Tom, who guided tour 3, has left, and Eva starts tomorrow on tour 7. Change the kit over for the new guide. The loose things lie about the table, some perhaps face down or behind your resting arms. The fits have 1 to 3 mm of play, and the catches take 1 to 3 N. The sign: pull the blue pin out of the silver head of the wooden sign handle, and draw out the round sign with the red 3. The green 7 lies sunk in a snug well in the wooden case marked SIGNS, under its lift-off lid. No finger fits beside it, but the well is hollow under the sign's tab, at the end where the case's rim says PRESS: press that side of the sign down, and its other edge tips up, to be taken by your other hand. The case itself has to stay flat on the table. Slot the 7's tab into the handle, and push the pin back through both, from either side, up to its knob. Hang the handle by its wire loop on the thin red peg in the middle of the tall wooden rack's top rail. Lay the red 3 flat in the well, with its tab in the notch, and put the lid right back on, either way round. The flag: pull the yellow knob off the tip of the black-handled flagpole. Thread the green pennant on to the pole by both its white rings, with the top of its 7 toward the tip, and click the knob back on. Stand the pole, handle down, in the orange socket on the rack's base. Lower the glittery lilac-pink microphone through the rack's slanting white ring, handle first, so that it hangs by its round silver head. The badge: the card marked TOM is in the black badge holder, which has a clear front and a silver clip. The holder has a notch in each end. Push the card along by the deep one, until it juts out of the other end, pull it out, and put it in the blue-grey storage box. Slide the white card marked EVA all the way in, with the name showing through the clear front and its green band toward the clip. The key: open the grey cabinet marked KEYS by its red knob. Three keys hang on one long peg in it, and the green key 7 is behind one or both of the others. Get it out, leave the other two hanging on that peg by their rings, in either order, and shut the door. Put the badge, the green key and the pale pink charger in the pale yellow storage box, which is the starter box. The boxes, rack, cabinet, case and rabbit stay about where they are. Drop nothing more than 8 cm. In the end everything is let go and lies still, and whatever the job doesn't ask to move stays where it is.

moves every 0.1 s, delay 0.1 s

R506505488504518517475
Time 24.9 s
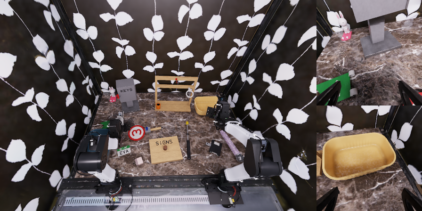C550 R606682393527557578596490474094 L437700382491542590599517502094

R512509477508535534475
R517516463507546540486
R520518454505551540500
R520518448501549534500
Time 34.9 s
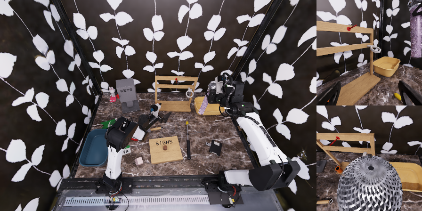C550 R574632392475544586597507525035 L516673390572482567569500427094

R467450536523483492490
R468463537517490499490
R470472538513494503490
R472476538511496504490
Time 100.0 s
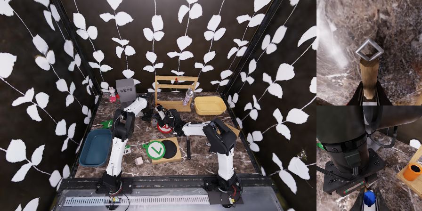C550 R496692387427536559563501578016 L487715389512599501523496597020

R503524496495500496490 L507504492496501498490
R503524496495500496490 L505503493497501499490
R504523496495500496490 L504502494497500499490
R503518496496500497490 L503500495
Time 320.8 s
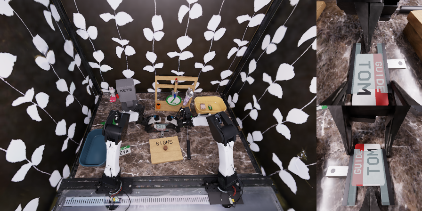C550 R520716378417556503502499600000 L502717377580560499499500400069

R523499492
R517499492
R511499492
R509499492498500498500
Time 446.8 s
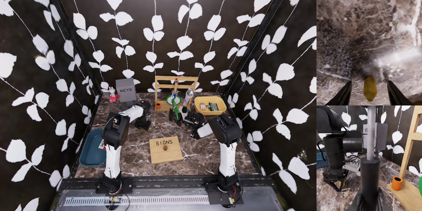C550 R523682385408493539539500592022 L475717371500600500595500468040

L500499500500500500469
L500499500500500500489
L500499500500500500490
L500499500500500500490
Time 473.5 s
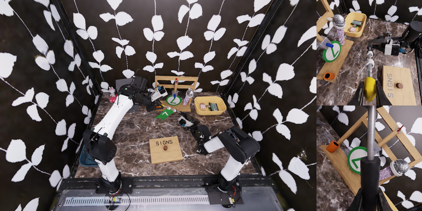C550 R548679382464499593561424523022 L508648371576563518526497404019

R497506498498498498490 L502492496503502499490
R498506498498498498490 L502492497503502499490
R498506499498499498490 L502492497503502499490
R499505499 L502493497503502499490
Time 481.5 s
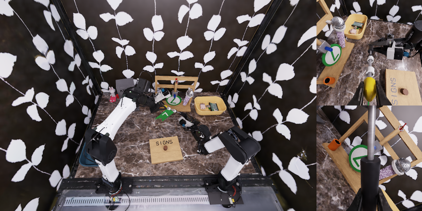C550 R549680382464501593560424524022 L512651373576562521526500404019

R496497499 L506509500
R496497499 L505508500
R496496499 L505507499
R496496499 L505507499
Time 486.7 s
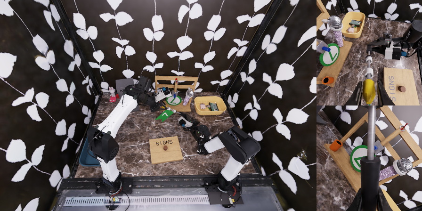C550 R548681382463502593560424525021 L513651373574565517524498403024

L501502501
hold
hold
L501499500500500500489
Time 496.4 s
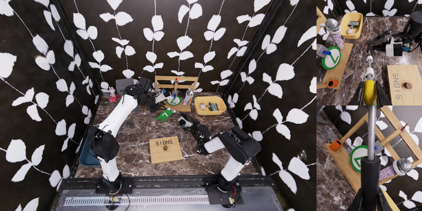C550 R548681382463502593559424525021 L513651373574565517516507402019

L506503501
L505502501
L504502501
L504502501
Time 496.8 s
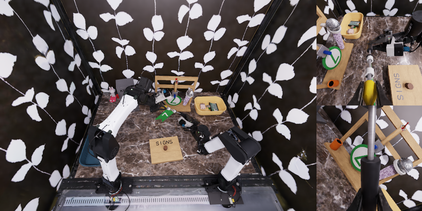C550 R548681382464503593560424525021 L513652373574564517516508402019

L504502501
L504502501
L503502501
L503502500
L502502500
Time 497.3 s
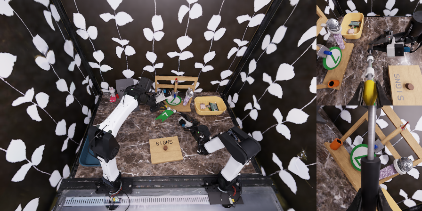C550 R548681382464503593560424526021 L513652373574565518517508402019

L502502500
L502502500
L502502500
L502502500
L501502500
L501502500
hold
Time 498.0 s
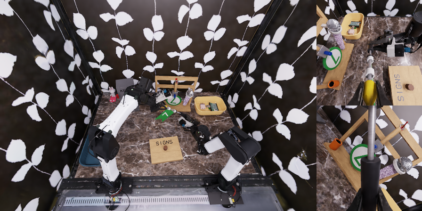C550 R549681382464503593560424525021 L513652374574564518517508402019

L501502500
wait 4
L500501499499501500525
L500501499499501500525
L500500499500501500516
L499498499
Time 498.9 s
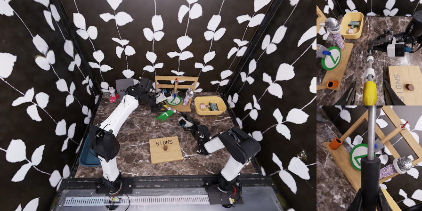C550 R549681382464503593560424525021 L514653374574565517516507402043

L499496498
L499496499
L499497499
L499496499
L499496500
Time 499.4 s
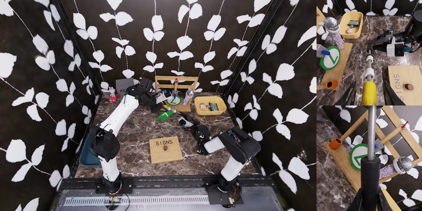C550 R549681382464503593560424525021 L514653374574565516516507401043

L499496500
L500496500
L500496500
L500496500
L500496500
L500496501
L500497500
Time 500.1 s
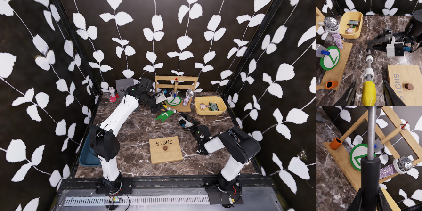C550 R549681382464503593560424525021 L514653373574565516516507401043

L500498500
hold
hold
L489491496499500501500
L478484493
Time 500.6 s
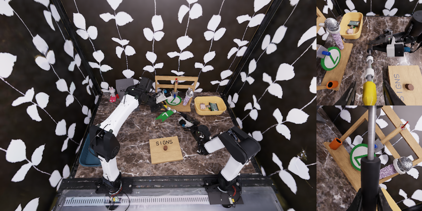C550 R549681382464503593560424525021 L514652373574565516516507401043

L469476491
L464473491
L465482495501498498500
L469493498503496496500
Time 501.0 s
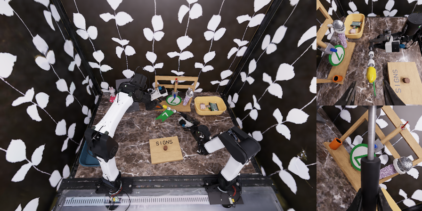C550 R549681382464503593560424525021 L504643373575564520518510402043

L469516500503492493500
L470530507505489490500
R499499501 L472525523515486486500
R498499502500499501490 L475510539526484482500
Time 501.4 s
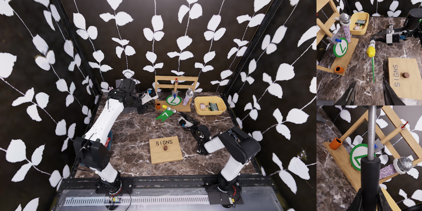C550 R549681382464503593560424525021 L493652370576559528528509405043

R496499503 L474506539524482481500
R495498504500498502490 L472508532519481481500
R490497508499497504490 L469513524513482481500
R487497511499496505490 L468517518510482482500
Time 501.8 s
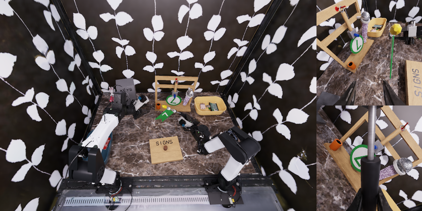C550 R548680382463501593560424525021 L483661377576541551548517414043

R468497522495490511490 L467517516511483483500
R453498532491485516490 L466516514513484484500
R437497539487479522490 L466514512515484484500
R428499539484474525490 L465514511516485485500
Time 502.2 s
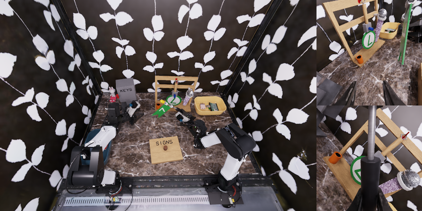C550 R537675392453496588567433533021 L473671379570527566565513425043

R425503538482473525490 L466532508508485487500
R426505539481473524490 L465549505501485489500
R437508539482480519490 L476549499493489493500
R448510540484486515490 L487542496489493497500
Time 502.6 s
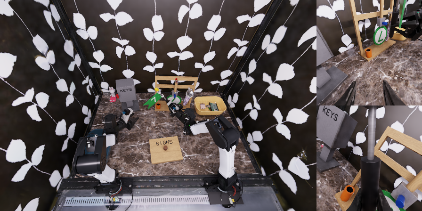C550 R514671407434490575570455555021 L463688379563522574576504435043

R462515538486493511490 L494520498493496500500
R470518537488497509490 L495513499496497501500
R477523531491499506490 L495512499496497501500
R480524526493500504490 L495511500497497500500
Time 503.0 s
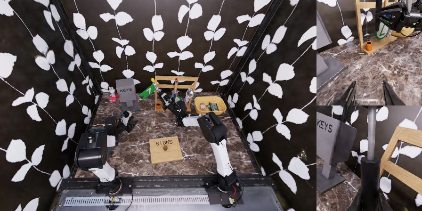C550 R504672419431487572571466562021 L463690378563524574576501435043

R484530517495500501490 L495511500497497501500
R487534512496500500490 L495510500497497501500
R492528506496500499490 L495510500497497501500
R495519504497500500490 L496510500497497500500
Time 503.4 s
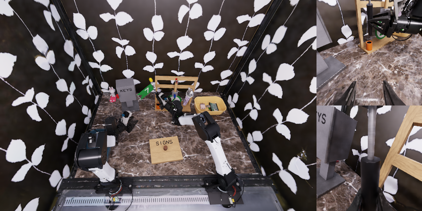C550 R500680423431490571570468564021 L462691378562524574577501436043

R497507502 L497508499498498500500
R497502502 L499505499
R497502502
R497502502 L500497501
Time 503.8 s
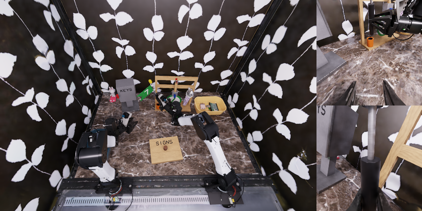C550 R500681423431490571570468564021 L462694378561527575578499437043

R497503501 L500497501
R498505500 L500497501
R499504500
hold
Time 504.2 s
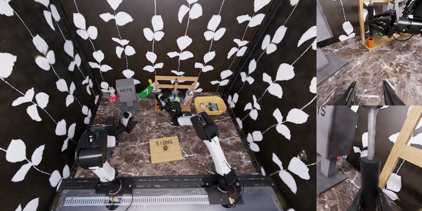C550 R499682423430490571570469564021 L462693378561526575578500437043

hold
hold
hold
hold
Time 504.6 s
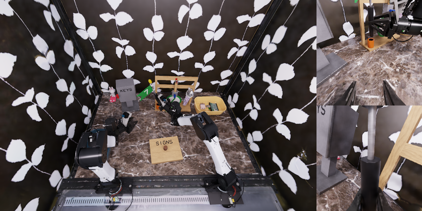C550 R499682423431490571570470564021 L462693378561526575578500437043

hold
R500502500500501500490
R500505499499502501490
R500507499
R499510498
R500512498
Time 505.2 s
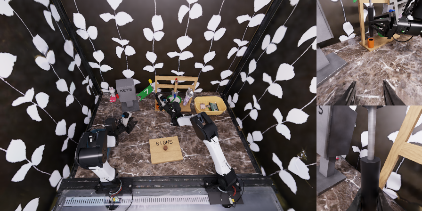C550 R499683423432490573572470563021 L462693378561526575578500437043

R500512498
R500511498
R500510498
R498509497
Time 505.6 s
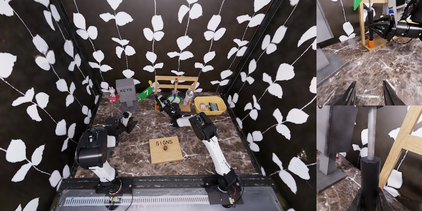C550 R499685423432490573572471563021 L462693378561526575578500437043

R497508496
R496507495
R496506495
R497506495
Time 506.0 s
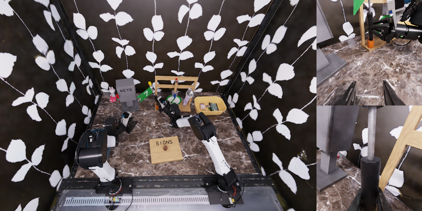C550 R498687422432490573572471563021 L462693378561526575578500437043

R498506496499500501490
R501506499496500504490
R503507501494500506490
R505507503491499509490
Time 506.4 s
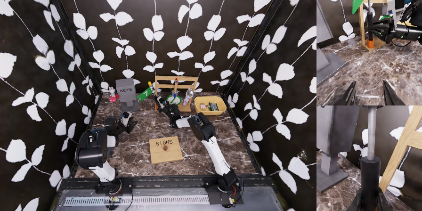C550 R498686422433489574573474563021 L462693378561526575578500437043

R505507504489498511490
R506508505488498512490
R506508505488498512490
R506508505488498511490
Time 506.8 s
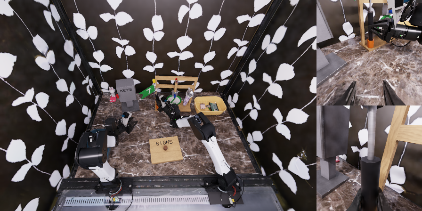C550 R500686424435488575576488564021 L462693378561526575578500437043

R506508505489498511490
R504511504492498507490
R502514503495498503490
R501513501497498500490
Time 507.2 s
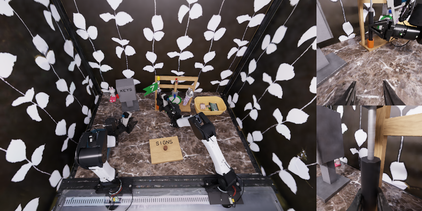C550 R501687426436488576577499564021 L462693378561526575578500437043

R500511500
R500506499
R500503499
R500503499
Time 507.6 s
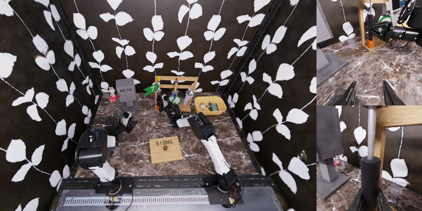C550 R501689426436489576576500565021 L462693378561526575578500437043

R500503499
R498503498
R498503498
R499503499
R499503499
R499503499
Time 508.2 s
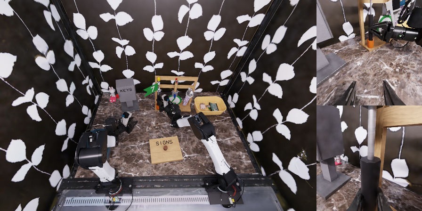C550 R501689426435489575575500566021 L462693378561526575578500437043

R500502500
R501502500
R500502500
R500503500
R500502500
R500502500
R500502500
R500502500
R501502500
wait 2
R501505500
R501509500
R501513501
R501513501
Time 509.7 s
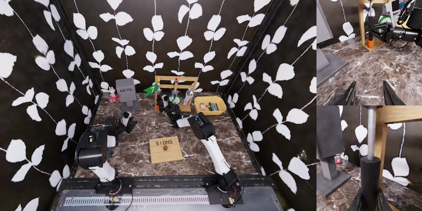C550 R501692426435491575575500566021 L462693378561526575578500437043

R501510501502500501490
R501506501503500502490
R500502501503500502490
R500497501503500502490
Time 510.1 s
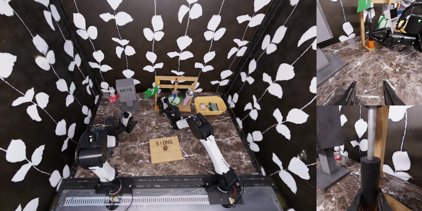C550 R501697425434491575575499566021 L462693378561526575578500437043

R500497501
R500498501
R500498502
R501497502
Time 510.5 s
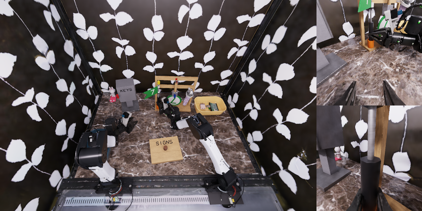C550 R501697425434490575575499566021 L462693378561526575578500437043

R501497502
R500498501
R500498500
R500498500
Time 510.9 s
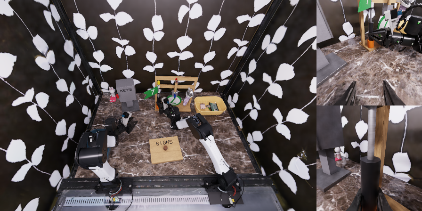C550 R501697426434489575575499566021 L462693378561526575578500437043

R501498501
R501498501
R500498500
R500498500
R500498500
R500498500
R500498500
R500498500
R500498500
hold
R500498500
R500498500
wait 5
R500498500500500500521
R500499500500500500521
R500499500500500500516
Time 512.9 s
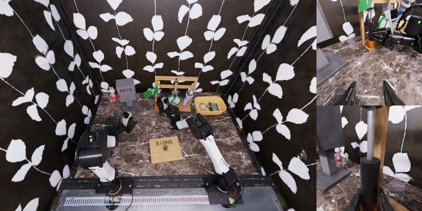C550 R501696426434488574575499566040 L462693378561526575578500437043

R500502500
R500504500
R500504500
R500504500
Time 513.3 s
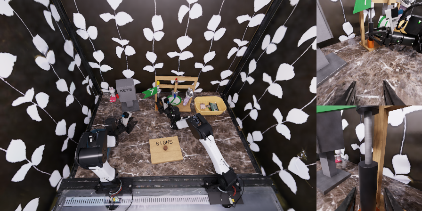C550 R501695426434487574575499566041 L462693378561526575578500437043

R501504500
R500503500
R500504500
R500503500
R500502500
hold
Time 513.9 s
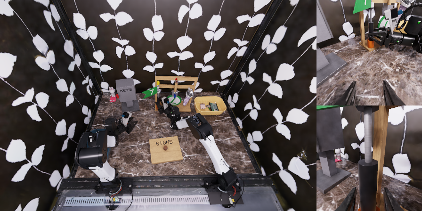C550 R501696426434488574575499566041 L462693378561526575578500437043

hold
hold
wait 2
R506498493
R512496486499500499500
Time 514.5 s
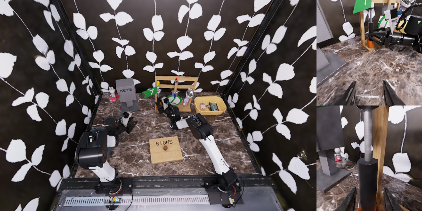C550 R501697425434490575575500566041 L462693378561526575578500437043

R517492481498500499500
R517477480
R520463478503500501500
R524461474502500501500
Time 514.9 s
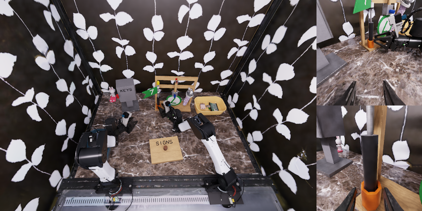C550 R507701418434499575575501566041 L462693378561526575578500437043

R529461468500500498500
R531460466498500497500
R535468458489499491500
R539479452479499485500
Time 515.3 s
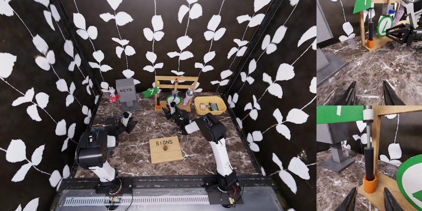C550 R517691407435506576576502565041 L462693378561526575578500437043

R527480467487499489500
R512480485498499496500
R502498497
R500512499498499498500
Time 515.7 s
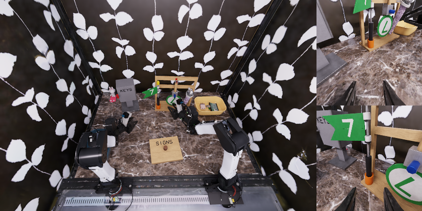C550 R524679400435512575576501565041 L462693378561526575578500437043

R500512499498499498500
R500512499
R500511499
R501511499
R501511499
R501509500
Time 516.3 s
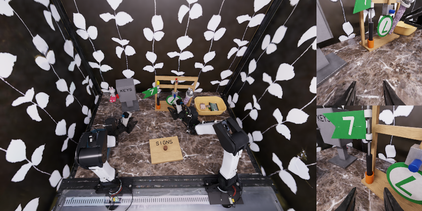C550 R524681399435514574575501566041 L462693378561526575578500437043

R501504500
hold
hold
hold
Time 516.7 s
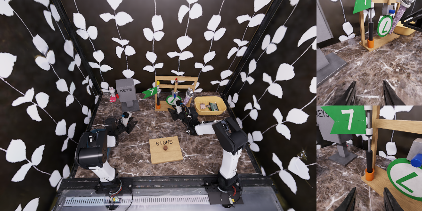C550 R524682399435515574575501566041 L462693378561526575578500437043

hold
hold
hold
hold
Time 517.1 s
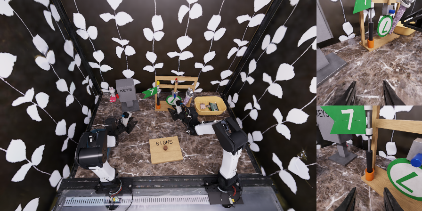C550 R524682399435515574575501566041 L462693378561526575578500437043

hold
hold
hold
hold
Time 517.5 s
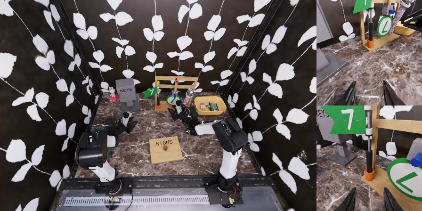C550 R524682399435515574575501566041 L462693378561526575578500437043

hold
hold
hold
hold
